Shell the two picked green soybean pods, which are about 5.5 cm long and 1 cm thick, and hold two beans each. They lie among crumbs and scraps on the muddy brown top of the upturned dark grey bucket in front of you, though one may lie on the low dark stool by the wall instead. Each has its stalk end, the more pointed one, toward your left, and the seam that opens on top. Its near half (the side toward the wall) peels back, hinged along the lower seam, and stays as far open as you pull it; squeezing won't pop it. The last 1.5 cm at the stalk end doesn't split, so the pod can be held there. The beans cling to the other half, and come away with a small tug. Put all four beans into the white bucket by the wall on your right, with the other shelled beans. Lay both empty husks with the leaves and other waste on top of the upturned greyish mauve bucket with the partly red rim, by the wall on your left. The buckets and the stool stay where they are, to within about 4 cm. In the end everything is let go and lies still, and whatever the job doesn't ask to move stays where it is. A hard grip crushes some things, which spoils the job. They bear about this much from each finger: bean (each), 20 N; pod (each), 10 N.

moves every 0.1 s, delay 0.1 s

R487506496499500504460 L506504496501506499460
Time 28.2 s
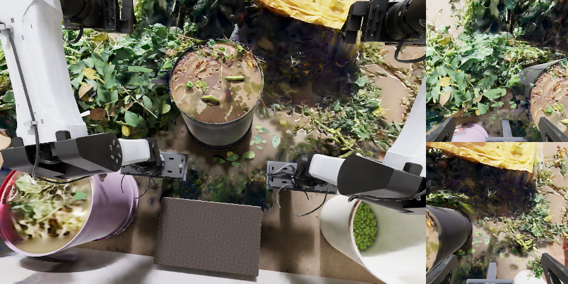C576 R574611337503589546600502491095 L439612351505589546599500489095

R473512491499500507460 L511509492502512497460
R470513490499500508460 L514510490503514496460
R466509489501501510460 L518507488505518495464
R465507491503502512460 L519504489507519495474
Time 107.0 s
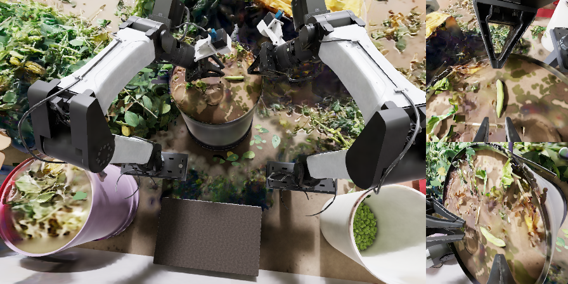C576 R517647338434574511575564517001 L500647339579561497497499400020

hold
L504505500500502500500
L508508499500504500500
L509512499500504500500
L510514500500503500500
L507515500
L504517499
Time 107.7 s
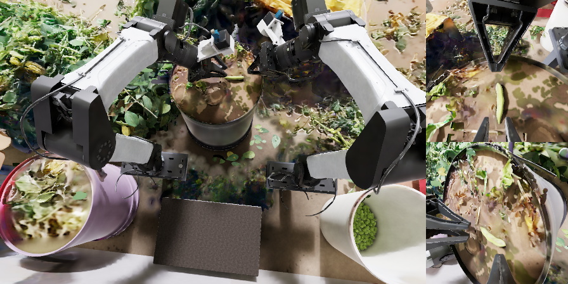C576 R517647338434574511575564517001 L502648339579561496495500400020

L501521498
L500522498497500501500
L501519498497500501500
L499517498
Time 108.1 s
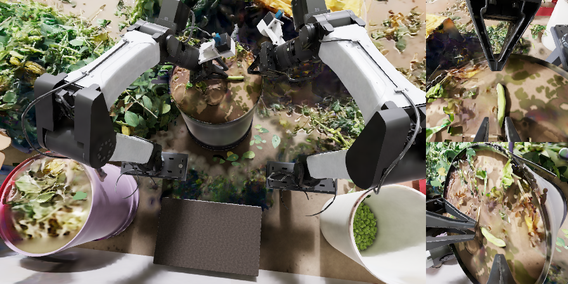C576 R517647338434574511575564517001 L502650339579561496494501400020

L498517498
L497517497497500501500
L498515496497501502500
L499513497
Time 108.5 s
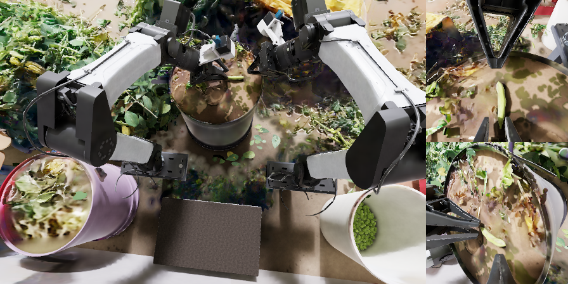C576 R517647338434574511575564517001 L502652339580560496494501400020

L499512497
L499511497
L499511497
L499510497
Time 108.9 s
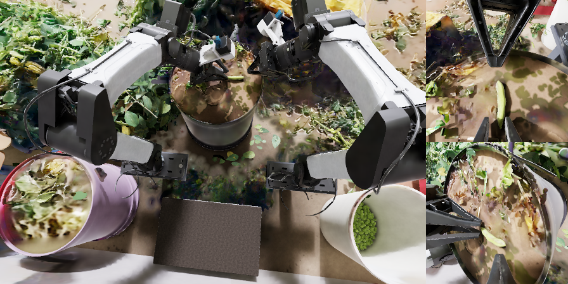C576 R517647338434574511575564517001 L502653339579561495494500400020

L499508498
L499505499
L499505499
L498505499
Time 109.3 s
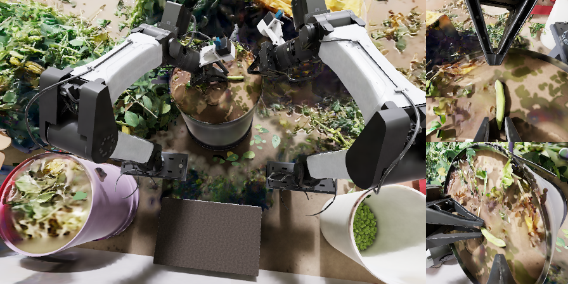C576 R517647338434574511575564517001 L502654339579561494493500400020

L498505499
L498499499499498501500
L499493498
L498488498499497501500
L497483499499497501500
L494478501500497501500
L491473503
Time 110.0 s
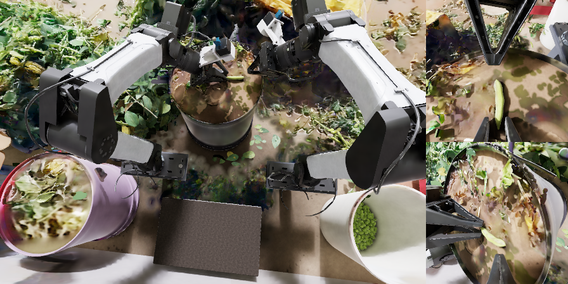C576 R517647338434574511575564517001 L502654338579561494493498400020

L494474505503498500500
L495476506504498499500
L498480504505499499500
L499481505505499498500
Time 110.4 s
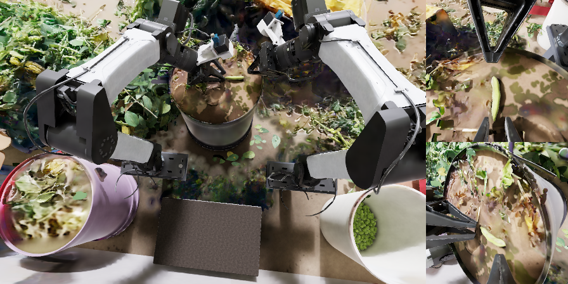C576 R517647338434574511575564517001 L500652337578562492495494400020

L500480507506499498500
L500480507507499498500
L500482507506499498500
L500490504504500498500
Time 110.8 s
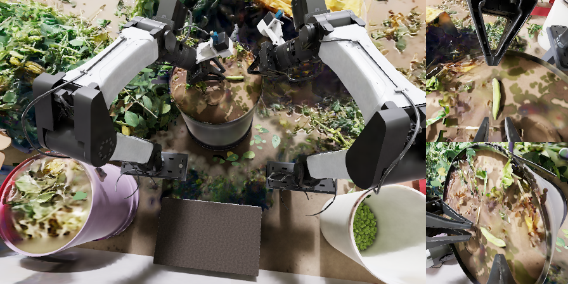C576 R517647338434574511575564517001 L500649338578562494495497400020

L500497502
hold
hold
hold
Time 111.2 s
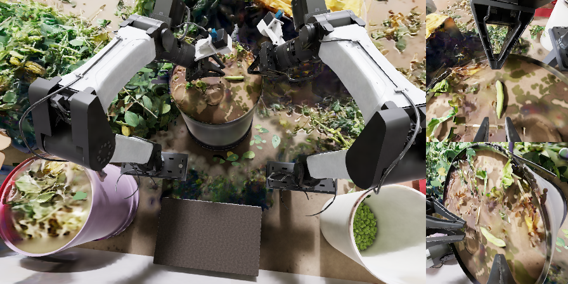C576 R517647338434574511575564517001 L500647339579561496495500400020

L505505499
L509508499
L511511498
L511516497
L507519497497499501500
L504519498497498501500
